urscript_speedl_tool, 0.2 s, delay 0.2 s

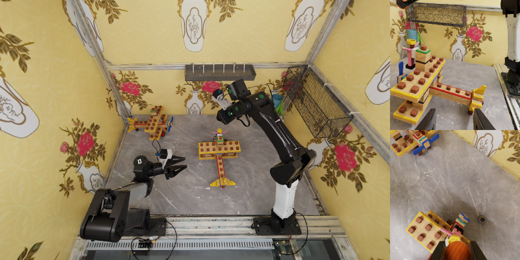R 114 553 548, -38 79 48, 76 -3 65, 22. L -65 669 367, 97 -2 23, 22 -7 -97, 37. Camera 882, -1 76 65, 100 2 0

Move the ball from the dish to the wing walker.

speedl(in_tool([-0.020, 0.000, 0.030, 0.02, -0.17, 0.02]), a=5) # right
rq_move(255) # right
speedl(in_tool([0.000, 0.000, 0.000, 0.00, 0.00, 0.00]), a=5) # left
rq_move(150) # left
